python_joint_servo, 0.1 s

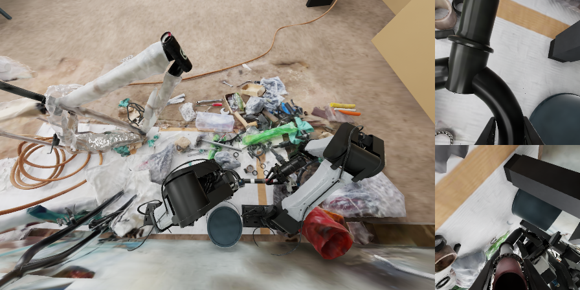R joints -36 141 65 -68 -16 79, 151 -258 127, -46 68 -57, -62 22 76, 35. L joints -59 124 23 38 19 9, 100 -67 78, -6 -53 -84, -95 -22 21, 31. Camera 94 1 799, 36 1 -93, 2 -100 -1
right.servo_j([-0.626, 2.453, 1.132, -1.189, -0.280, 1.373])
right.gripper.move(0.035)
left.servo_j([-1.038, 2.169, 0.408, 0.658, 0.326, 0.164])
left.gripper.move(0.031)

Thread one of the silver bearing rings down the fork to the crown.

right.servo_j([-0.489, 2.408, 1.103, -1.140, -0.188, 1.496])
right.gripper.move(0.034)
left.gripper.move(0.000)
